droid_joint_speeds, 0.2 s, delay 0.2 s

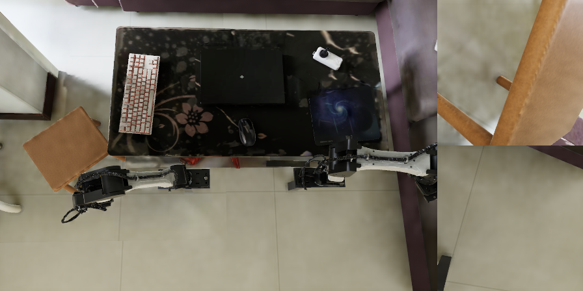R joints -98 70 85 -80 5 -30, -49 -527 266, -14 -39 -91, -91 -31 27, 93. L joints 103 134 53 20 34 -55, 6 693 -111, 47 51 -72, 34 65 68, 94. Camera -147 198 1299, 22 -5 -98, -1 -100 4

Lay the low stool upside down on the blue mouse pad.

[0.00, 0.00, 0.00, 0.00, 0.00, 0.00, 0.00, 0.04, 0.35, -0.01, 0.61, 0.21, -0.10, 0.00]
